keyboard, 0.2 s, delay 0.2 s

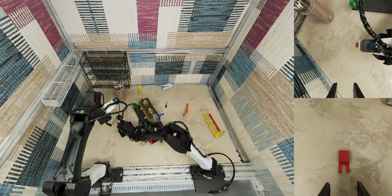R -189 848 412, -52 61 59, 75 1 66, 38. L -239 614 381, 2 84 55, 62 42 -66, 23. Camera 889, 0 78 63, 100 0 0

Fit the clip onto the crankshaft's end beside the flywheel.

-
